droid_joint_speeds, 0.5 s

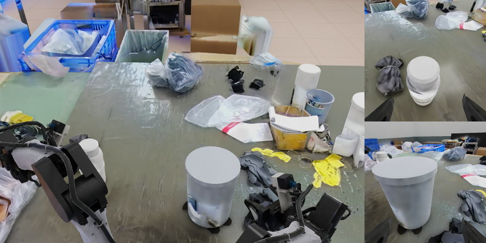R joints -42 59 23 -8 -77 -41, 257 -169 174, 77 62 -15, 62 -78 -1, 91. L joints 54 105 82 -44 62 62, 357 395 193, 82 -37 -43, -40 -92 2, 89. Camera -343 -8 856, 80 7 -59, 9 -100 0

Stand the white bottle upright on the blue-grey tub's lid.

[0.00, 0.00, 0.00, 0.00, 0.00, 0.00, 0.02, -0.03, 0.01, -0.06, 0.16, -0.01, -0.08, 0.03]
